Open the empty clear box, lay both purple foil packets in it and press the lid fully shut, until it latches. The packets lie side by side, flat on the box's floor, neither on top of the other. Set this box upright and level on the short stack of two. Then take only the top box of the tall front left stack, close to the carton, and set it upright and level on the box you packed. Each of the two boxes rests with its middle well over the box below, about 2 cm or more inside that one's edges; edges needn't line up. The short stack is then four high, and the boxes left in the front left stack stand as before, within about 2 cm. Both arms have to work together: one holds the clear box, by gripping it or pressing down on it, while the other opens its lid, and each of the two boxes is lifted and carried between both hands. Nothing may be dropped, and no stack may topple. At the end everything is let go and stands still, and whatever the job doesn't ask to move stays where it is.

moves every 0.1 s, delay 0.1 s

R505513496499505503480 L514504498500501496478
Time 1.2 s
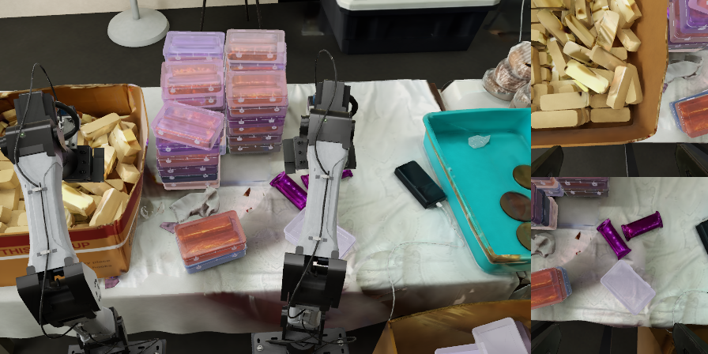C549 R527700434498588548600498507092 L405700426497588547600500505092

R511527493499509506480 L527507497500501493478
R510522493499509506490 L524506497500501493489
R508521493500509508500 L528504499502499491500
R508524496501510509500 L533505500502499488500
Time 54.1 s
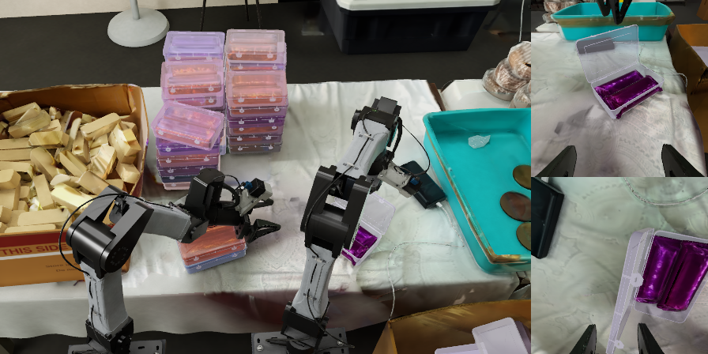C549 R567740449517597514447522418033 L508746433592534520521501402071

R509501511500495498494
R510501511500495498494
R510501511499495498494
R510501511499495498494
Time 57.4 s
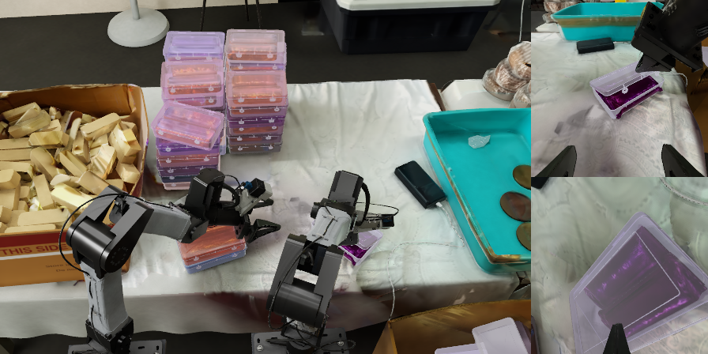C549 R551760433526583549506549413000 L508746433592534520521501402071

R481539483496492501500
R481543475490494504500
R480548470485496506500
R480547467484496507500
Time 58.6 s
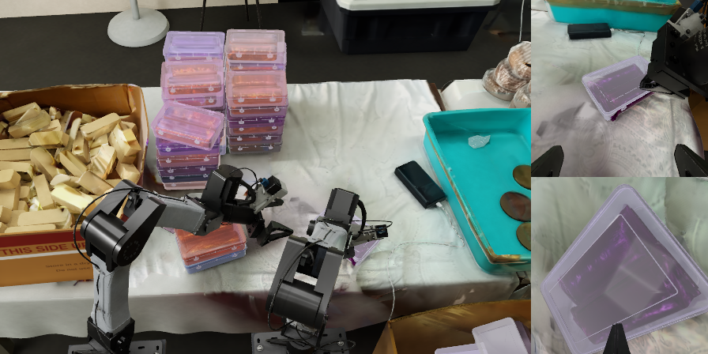C549 R549767428522585549513547413000 L516751435589543515521490403092

R511472496509484496540 L529523505484496509500
R509472500510483495540 L525520504487496508500
R516477508512480495540 L521516504487495507500
R524483511514479495540 L518514504486495508500
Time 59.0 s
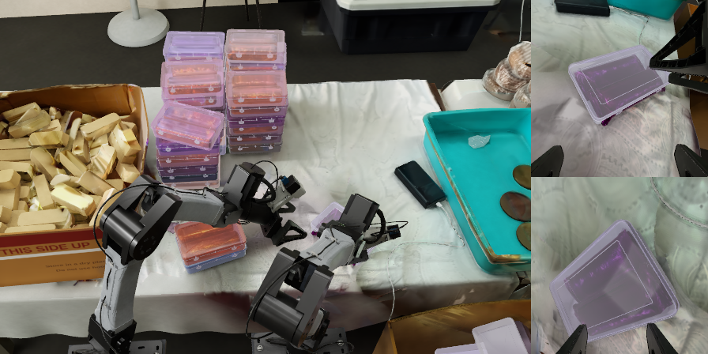C549 R556761425519580556524552418069 L524757435583554509525477406092

R519489511511481496523 L514511504488495506500
R516489511512478496508 L518516505491496504500
R517487512514477495500 L521522505492497504500
R514487510513481495500 L518523503493498504500
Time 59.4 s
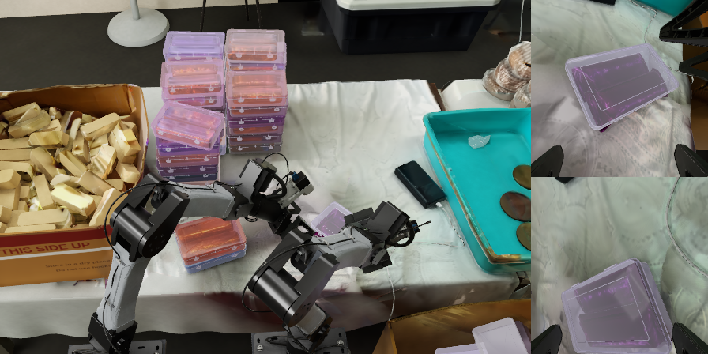C549 R565760427514575565534558426092 L528759437581559506529470409092

R505494513511483496500 L517524501495498503500
R502499514510485497500 L516521503497499501500
R503503513508488498500 L516521503
R500504511506492499500 L512516502
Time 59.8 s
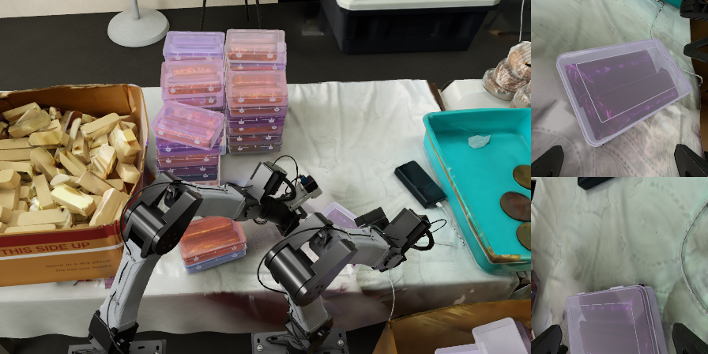C549 R570760429507569572545562436092 L532765438579561504530466411092

R497503510505494499500 L509510501
R496503508504496500500 L508505501
R494505507503497501500 L507504501
R492507506502497501500 L506506500
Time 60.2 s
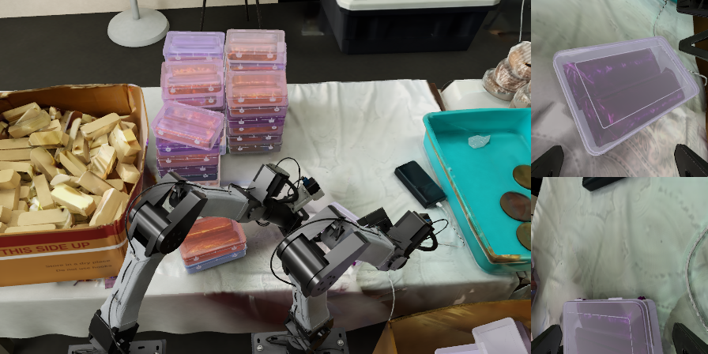C549 R572762432506566575549564440092 L533767438579561504531466411092

R491508505502498502500 L506506500
R489510504501498503500 L505506500
R487510501500498504500 L503504500
R486509499500498504500 L501502501
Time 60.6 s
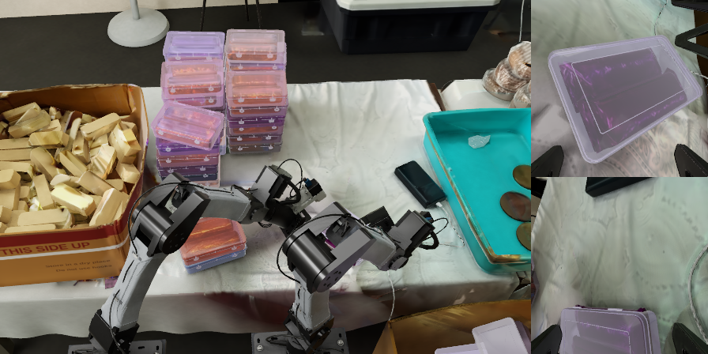C549 R573763434507564576551563442092 L535768438579561504531465411092

R487507499500498504500
R487506499500498504500
R487506499500499504500
R487505499500498503500
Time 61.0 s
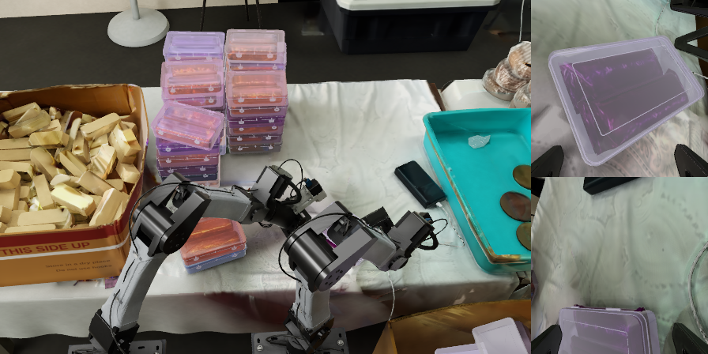C549 R573764434506565576551564442092 L535769438579561504531465411092

R490503500500499503500
R494500501
R497499501
R498499500
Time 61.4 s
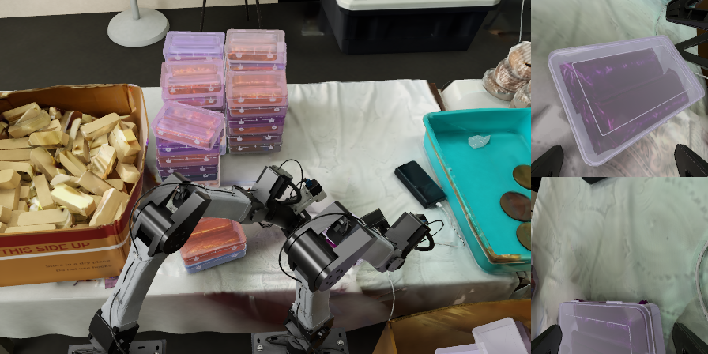C549 R570765434504565576549565442092 L535769438579561504531465411092

R500498500
R500498500
R501498500
R501498500
R501498500
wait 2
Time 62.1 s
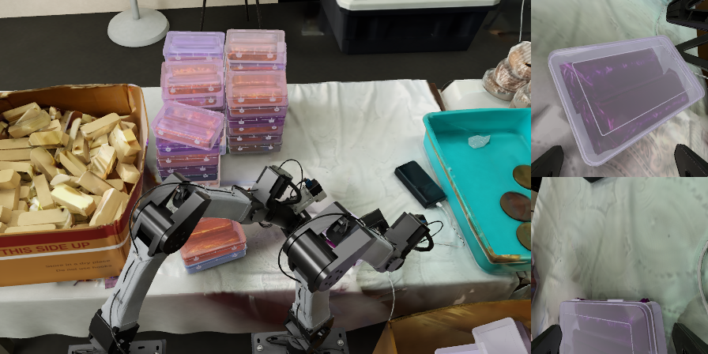C549 R570765434504565576549565442092 L535769438579561504531465411092

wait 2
R495499504 L504499496
R489499508501499500500 L508499491
R484500509502497503500 L511496485499503499500
R484502505501497505500 L513494481498505497500
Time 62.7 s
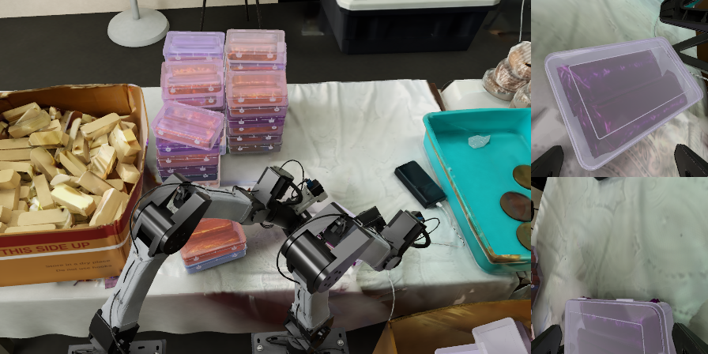C549 R568764435502564577551566444092 L536768437579561504531466411092

R488502502501498505500 L508495486498504497500
R489502502501497505500 L508495486498505497500
R485479506504495503500 L502477478498506497500
R481455510507492501500 L497459470497506496500
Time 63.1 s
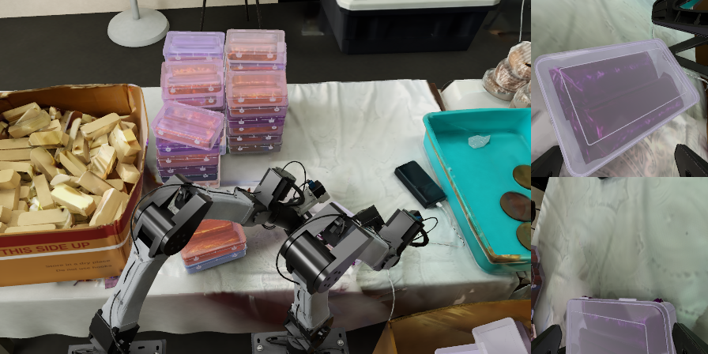C549 R567764435502564577550566444092 L537768437579561505531466411092

R473441514509489501500 L488447470498504495500
R469436518511486500500 L484437475499501493500
R461449516509485502500 L479440480500498492500
R453461513506483504500 L473449481500496493500
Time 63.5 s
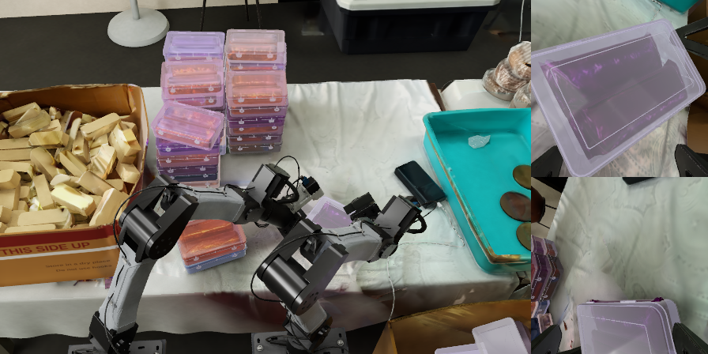C549 R560748437499561579556566450092 L530758434578562508536465414092

R458474511505485505500 L478462481500498494500
R458475511504485505500 L478465481500497494500
R454473510504484505500 L475465480500496494500
R460475509504486504500 L480467481500497493500
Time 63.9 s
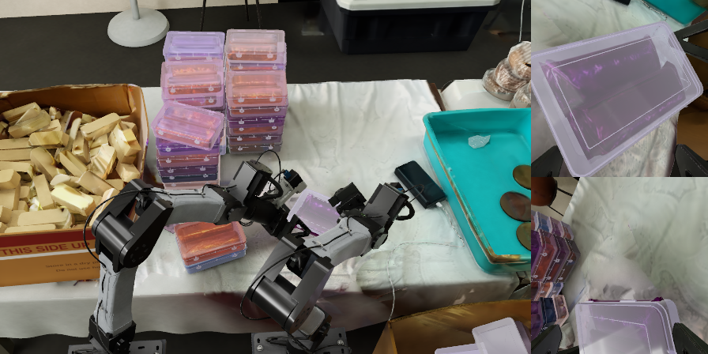C549 R551743438490561579560566456092 L521753433577562515545465418092

R460473509505486504500 L480464482501497493500
R456473508503486505500 L477467482500496494500
R459476507503487505500 L479470482500497494500
R457475506503486505500 L478470481500496494500
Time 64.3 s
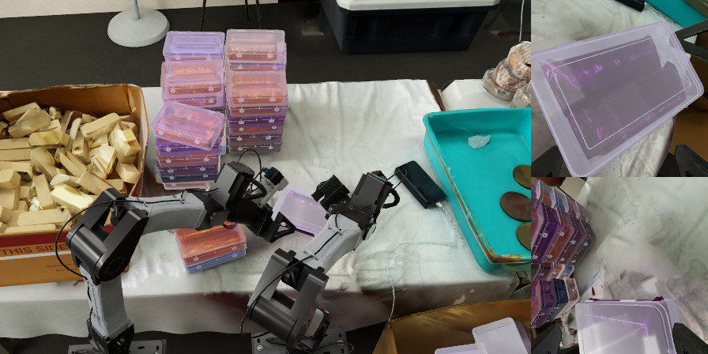C549 R540738439482561578565566463092 L511747431575562524553465423092

R453477505502485506500 L475473479500496494500
R457480504502486506500 L478476480499497495500
R455481503503485506500 L477478480500496495500
R451483501502484506500 L475482479500495495500
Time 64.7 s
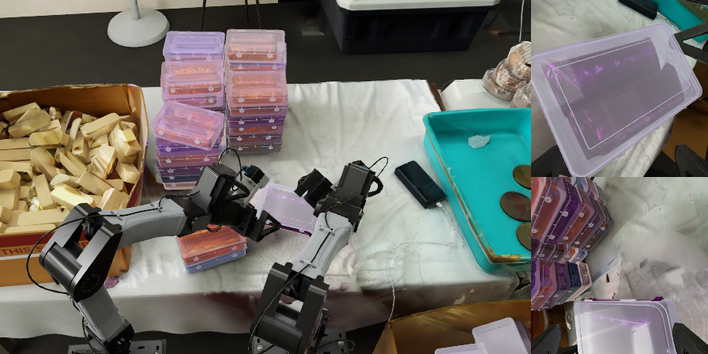C549 R530734440474560575569566471092 L501743429572562532562466429092

R457485500501486507500 L480485479500496495500
R457491497500487507500 L481487480500496494500
R454499493498486507500 L479490479500495495500
R455502492497486507500 L480491480500496495500
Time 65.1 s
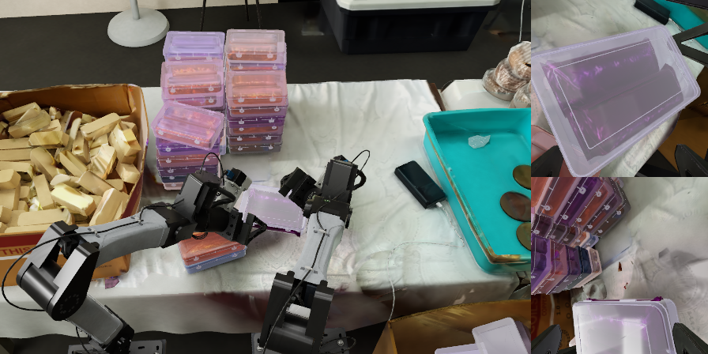C549 R519733440466560572572566479092 L492741426568561540569466436092

R452504490497485508500 L477491480500495495500
R448504490497484508500 L474493479500493495500
R455503490497486507500 L481493482500495495500
R456506491495486507500 L481493483501495495500
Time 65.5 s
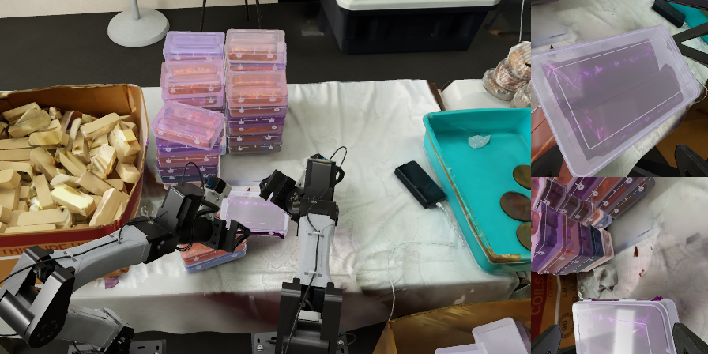C549 R506734439456560566574566489092 L481742421562561549577466446092

R453511491492485507500 L479495483500494495500
R455513491492485507500 L481496483500495496500
R455504493494485507500 L481495484501495495500
R452493495498485507500 L480496484501494495500
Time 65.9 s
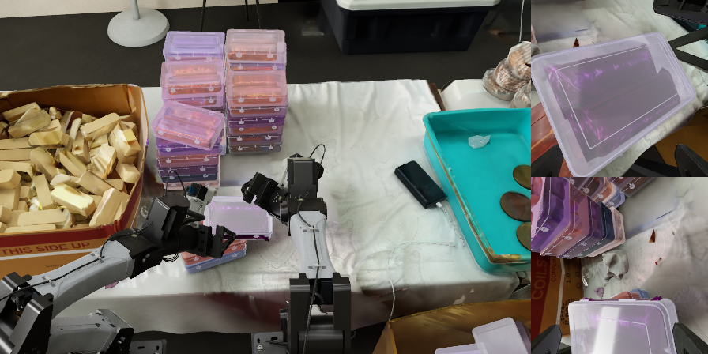C549 R496736438450563560575566494092 L473742418556561556582466455092

R453488496499485507500 L481498485500495496500
R452488496499485507500 L479500486500493496500
R450490496499485506500 L476504486500492497500
R457504492497487505500 L480509487500493497500
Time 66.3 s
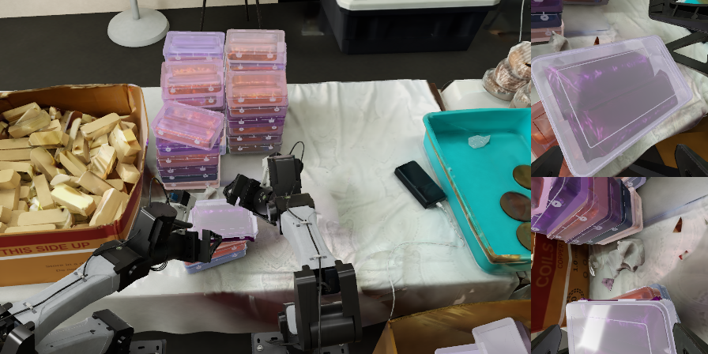C549 R486737438444563554575566502092 L465742415551561561586466463093

R469517490495490504500 L488512492501495497500
R478523491495493504500 L494516494500498497500
R483529491494494502500 L495521495500499497500
R492521495495497501500 L495517496500499498500
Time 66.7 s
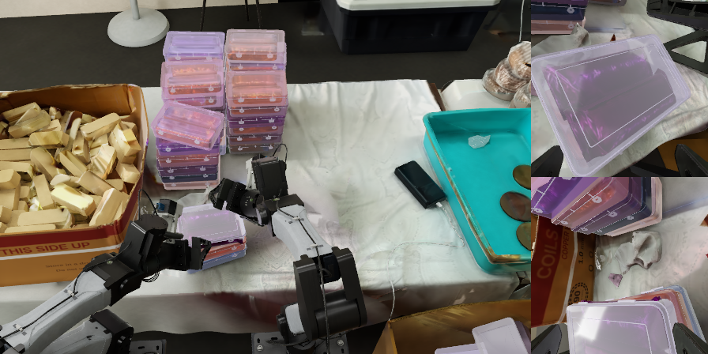C549 R479741438440562551574567507092 L460746413546560566589465470093

R500513500496500499500 L495513496499498500500
R504493505501501500500 L495500499500498500500
R506476511506503500500 L494490502502497500500
R508476510506502500500 L490499498500498500500
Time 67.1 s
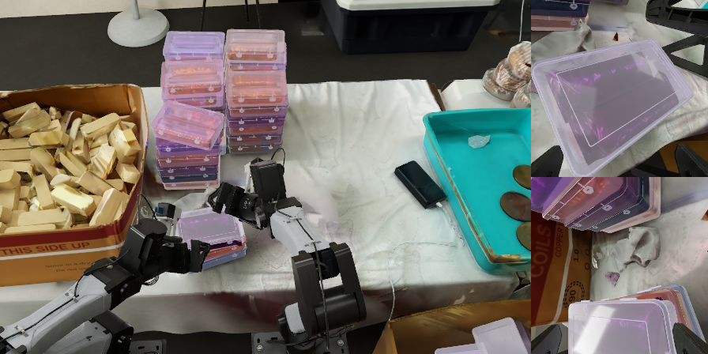C549 R478743437440563550575566507092 L459747413546559566589465470093

R512477512507502500500 L486508494498499501500
R511475509505501500500 L488488496500500500500
R508470505503500499500 L493467497502501499500
R505456508504500500500 L496454505502504499500
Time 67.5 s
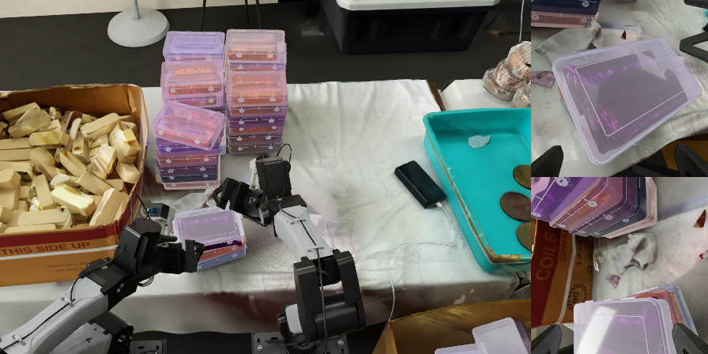C549 R481738437441562551574567506092 L456745412543562566590465474093

R504449511506502500500 L495451512501505500500
R500457517504504499500 L491465517499508502500
R496467520501505499500 L491473521499512501500
R495476523498507498500 L492474521501515500500
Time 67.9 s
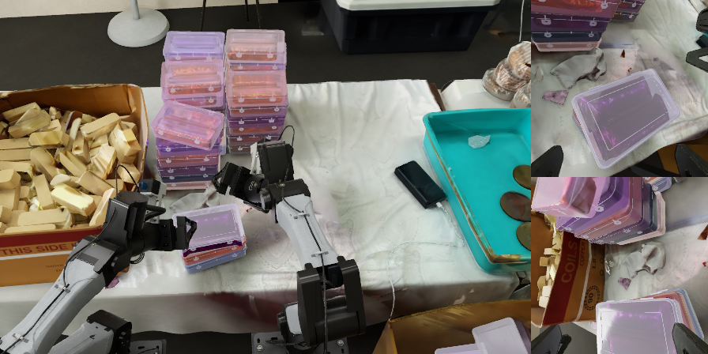C549 R481726440440560553574567507092 L452732418543562566590465474093

R493474528497510499500 L493468524502519499500
R494465533498514499500 L492461529503521499500
R495463536500516499500 L492463531505521499500
R496467537500517499500 L493468529506521498500
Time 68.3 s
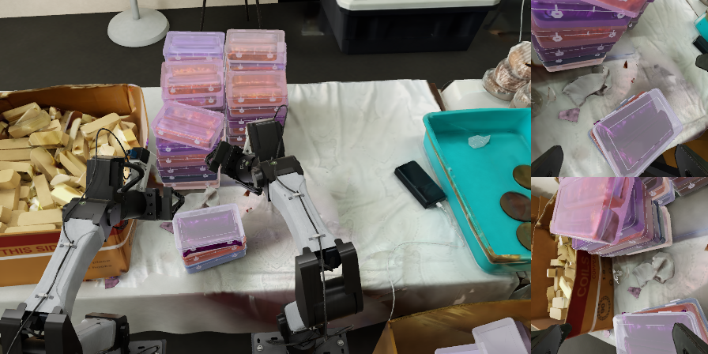C549 R477714448444561556574567500092 L445722433549564558587465465093

R498476534499517499500 L494475523505520498500
R498481536499518499500 L493477526506519498500
R497484537500518499500 L491481528506519498500
R497486537500518499500 L490484529505518498500
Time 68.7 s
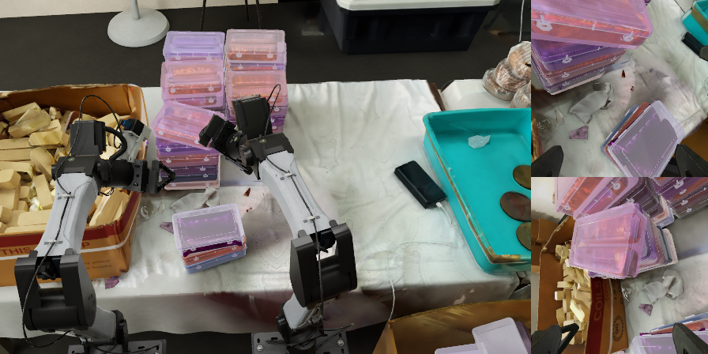C549 R475708456451561562573568491092 L441717442557564551581464454093

R498491536499518499500 L489486529506517498500
R499493534499517499500 L490486527507516498500
R499495531500516499500 L491487523507514498500
R500497527500514499500 L493489518506512498500
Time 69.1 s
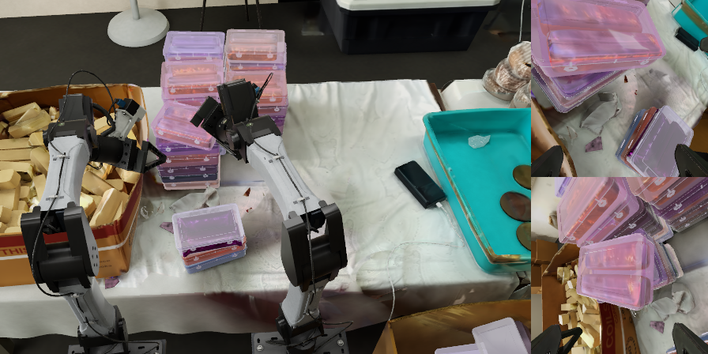C549 R472704466461562568570568479092 L436715455565564542573464443093

R502498520500511499500 L496490510505509498500
R503501517500510498500 L498491507505508498500
R502503515499508498500 L498491506504507498500
R500505515499508498500 L498492507503507498500
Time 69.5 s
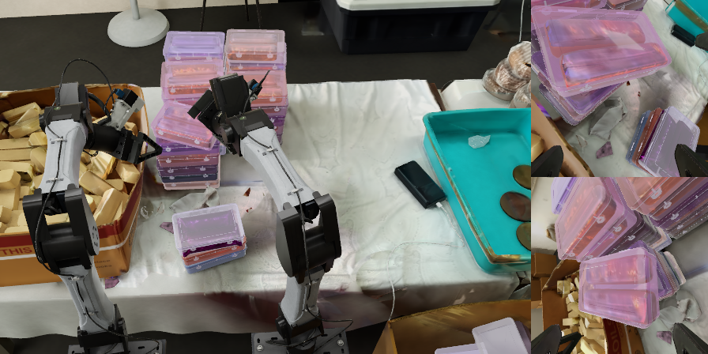C549 R472704469465562570569568474092 L435714459567563539570465437093

R501505515499507498500 L498494506502506498500
R501505514499506497500 L498494505502505498500
R501503514500506497500 L498494505502505497500
R500503513500506497500 L498494505502504497500
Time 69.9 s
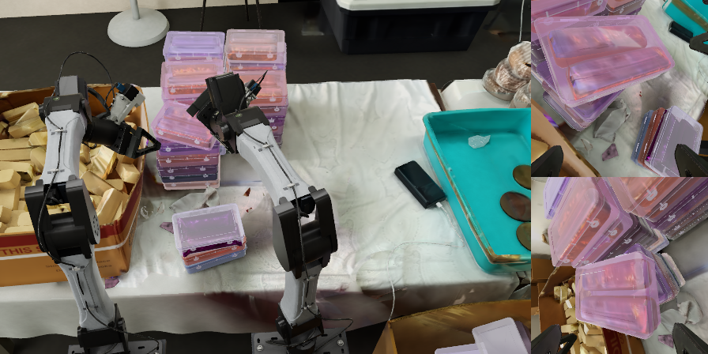C549 R471706471468563570568567470092 L434714463568563536567466434093

R500503512500506498500 L498494504502504497500
R501502511500505498500 L499495500501503497500
R502501509500504498500 L500494498502502497500
R502500509501504498500 L500494496501502497500
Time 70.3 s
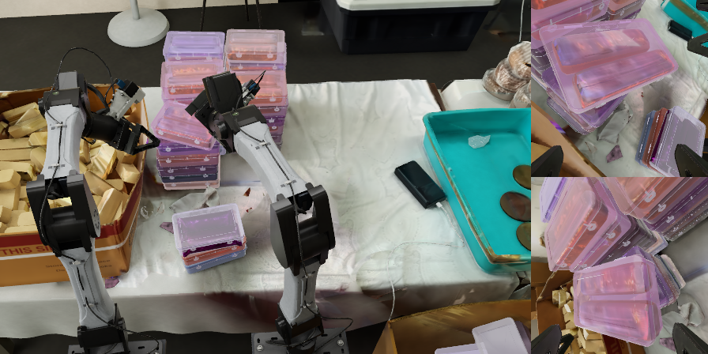C549 R471707473470564571567567468092 L433714465569563535565467431093

R502500508501503498500 L500494496501501497500
R502501508501503498500 L500494496501501497500
R501501506500502498500 L500495496501501496500
R501500504 L501496496500501497500
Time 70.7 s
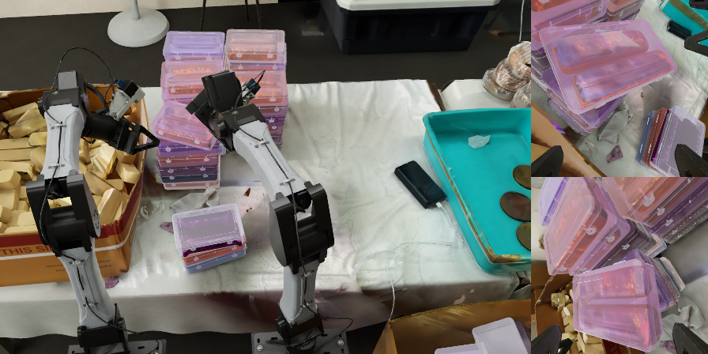C549 R471707474472564571568566467092 L433713465570563535564467431093

L501497496
L501498497
L501498499
hold
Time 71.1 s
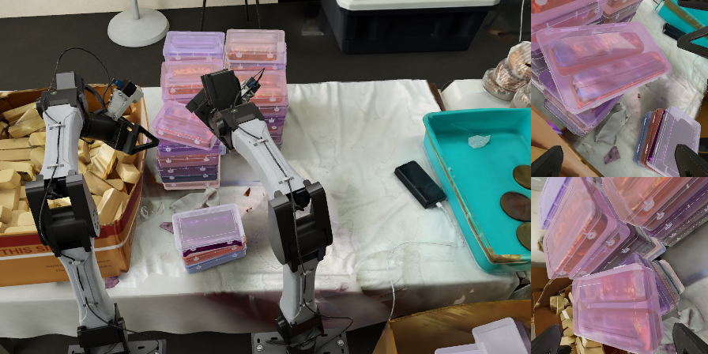C549 R471707475474564572568565467092 L433712464571561534563465430093

hold
R503504509 L505509503498499500500
R506508517501499500500 L510517507497499500500
R505508516 L509519506496499500500
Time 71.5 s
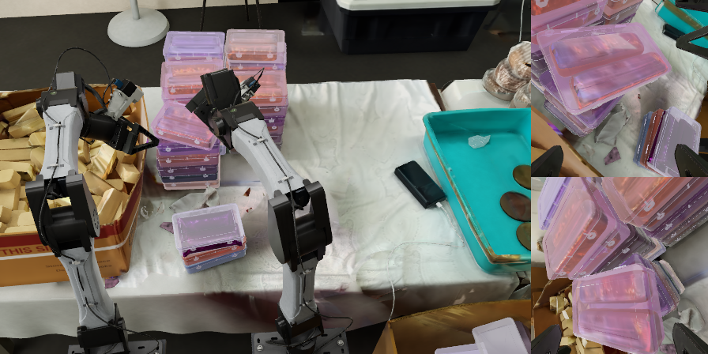C549 R471708476474564572568565466092 L433713466571560536563467430093

R505509517501497500500 L511520507494498500500
R503507516501496500500 L510519511495498501500
R502507516501496500500 L510521512494498501500
R502506513501496500500 L507522511494498501500
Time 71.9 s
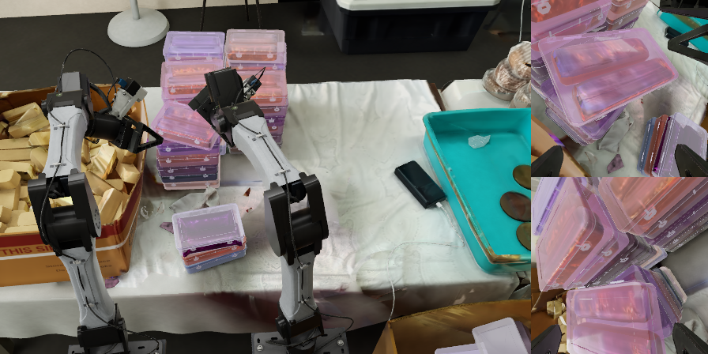C549 R472711481473564572568565467092 L435714468572560536563466430093

R500503511501497500500 L505517511496497501500
R498500509501497501500 L504511510497497502500
R496500509 L505509508497498502500
R496501508 L505508509498498502500
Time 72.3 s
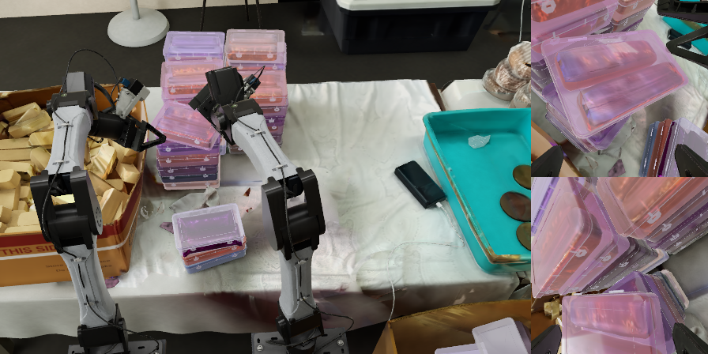C549 R471713484472565571569565467092 L436716470571560537564465431093

R495502508 L504506512
R495501507 L503504512
R497500505 L503504509
R499498503 L503506506
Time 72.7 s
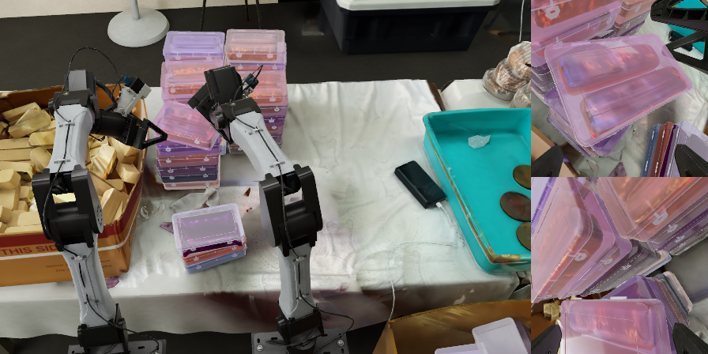C549 R470714486472565571569565467092 L436716472571559537564465432093

R500497502 L504507505
R500497502 L504507505
R499497502 L503507505
R499498501 L502506504
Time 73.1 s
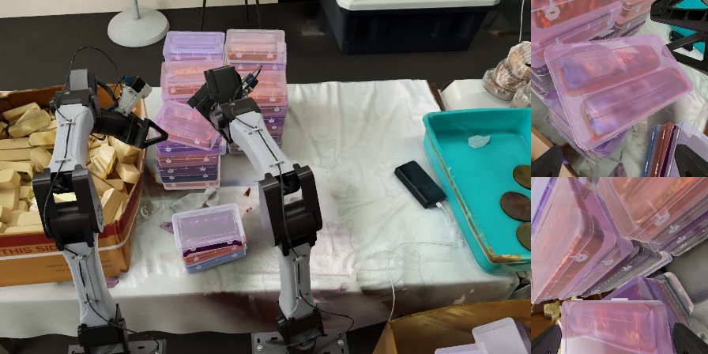C549 R470714486472564571568565468092 L437716473571560537565465432093

L500503503
L500501502
hold
hold
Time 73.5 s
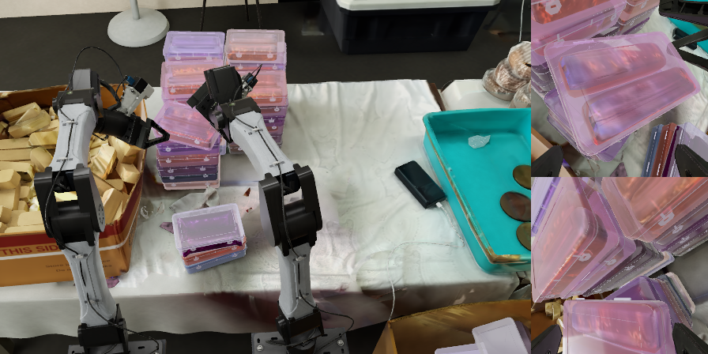C549 R470714486471564571569566469092 L437718473570562537566465433093

hold
hold
R498500501499499501500 L506499501
R494500502499498502500 L512500501501501499500
R488500499498496503500 L517498498501503497500
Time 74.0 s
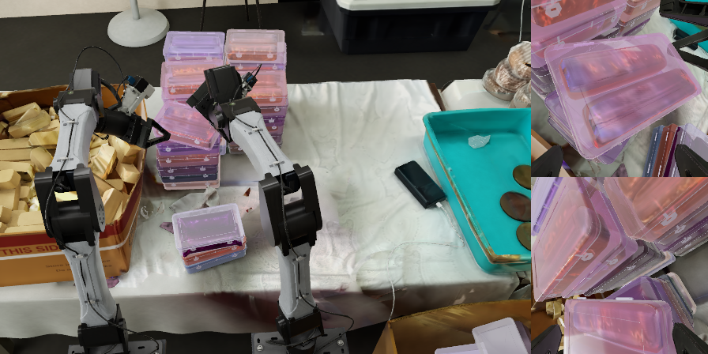C549 R469713486470563571569566470092 L438717474570561537566466433093

R483502495497494504500 L518497493499504495500
R486502494497495504500 L512498492498503495500
R488502495497496503500 L511498492498503495500
R483483481500493504500 L517485477499504494500
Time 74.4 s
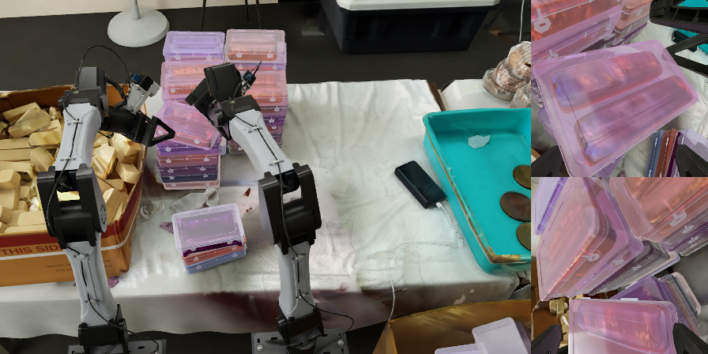C549 R468713487469563571568567471092 L440717475570561538565467432093

R478463467502490505500 L523471463499504493500
R480468455500487505500 L527468452500502493500
R481472448500484506500 L530466447502501493500
R485479449501483507500 L531473444502500493500
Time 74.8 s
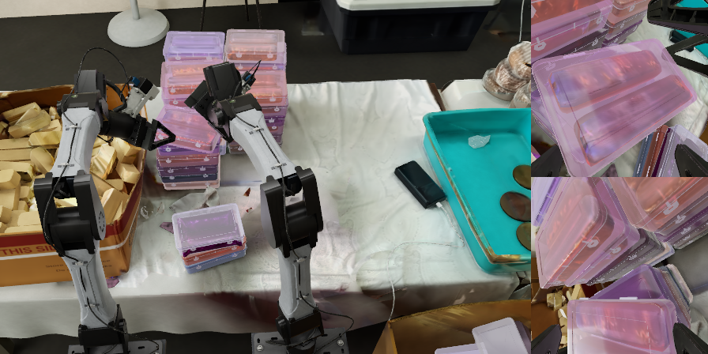C549 R469709482468565569570565471092 L442714468569561539567466434093

R489492449499482506500 L531483443500498492500
R487499458498483506500 L528490452499500492500
R487501458498482506500 L528493452498499492500
R487500455498481507500 L527495450499498493500
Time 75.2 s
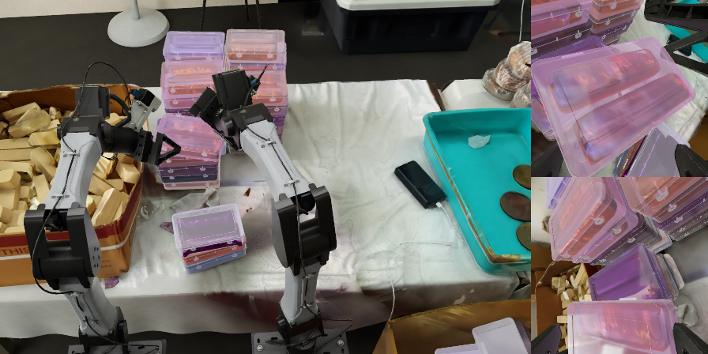C549 R472707471462564566572566478092 L446711455565560547573468440093

R486497458498483507500 L525495455499499493500
R486496455499482507500 L524495454499498493500
R487500451498481507500 L523500453499497494500
R486502456497482507500 L522502459498499494500
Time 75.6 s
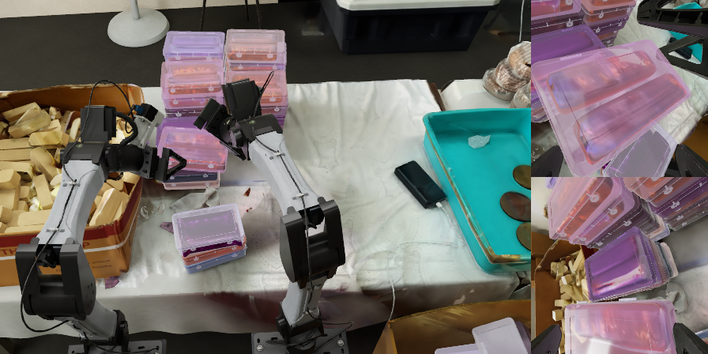C549 R474708463457564563574566484092 L450711444562559552577467446093

R485504456498482507500 L520505460498498494500
R486509454498482507500 L520511459498497495500
R487516451498481507500 L520520455497496495500
R486516453498481508500 L519521458499496495500
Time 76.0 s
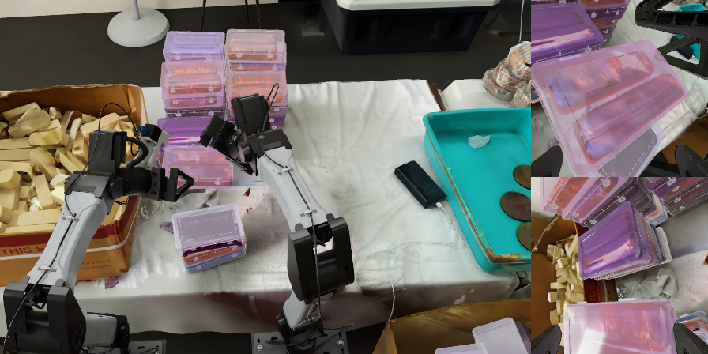C549 R476713453451565558575565491092 L454715431557559557582466453093

R486519454498482508500 L516525463498496495500
R486523455497482508500 L515528465497495496500
R486524455497482508500 L514530467497495496500
R486524456497482508500 L513529468498494496500
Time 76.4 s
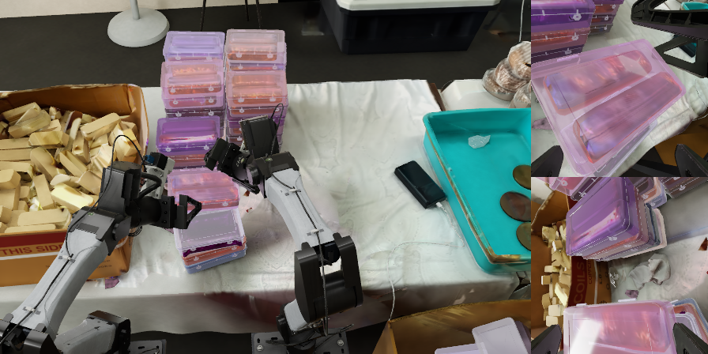C549 R478720446447565555576565497092 L458722422554559560584466459093

R486522459498483508500 L509528473498494497500
R486520463498485508500 L507526478499494497500
R487519470497487507500 L504523486500495497500
R488519474497489506500 L502522491500496498500
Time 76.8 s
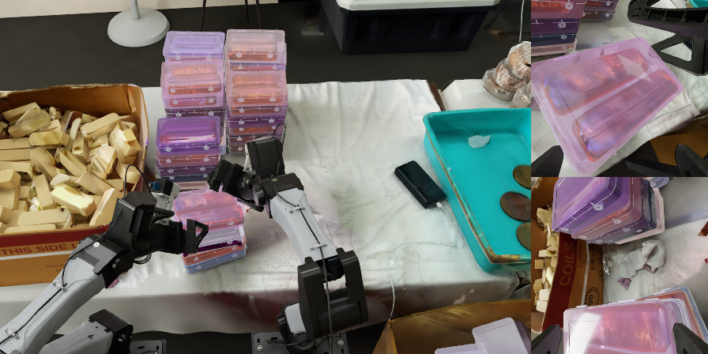C549 R479728439443564552576565503092 L460730413551559563586464464093

R488519478497491506500 L500522494500497499500
R490519479497492505500 L500522494500497499500
R494514484497495503500 L497518495499497500500
R498511488498497502500 L494515497499497502500
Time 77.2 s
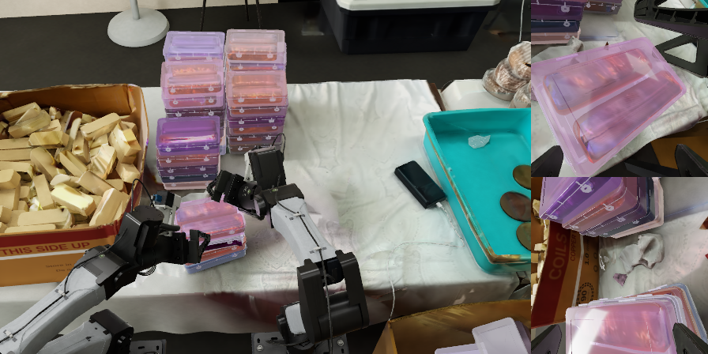C549 R479733437442563551576565506092 L461736412548559565588464468093

R501502493499499501500 L491503500500496501500
R504493498501500500500 L488493504502495501500
R506492498 L485502500500496502500
R510491499 L482511496499497503500
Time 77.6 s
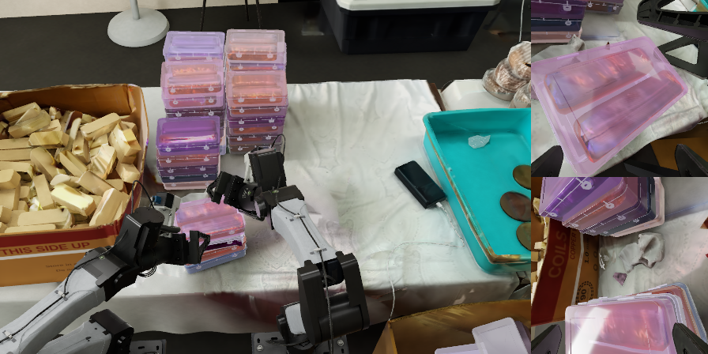C549 R479733437441563551576565506092 L460736412547559566588464469093

R511478496 L484488495501499501500
R511465493 L486466494502500500500
R516455497501498501500 L488450495501501501500
R523455500500498501500 L488443497501501501500
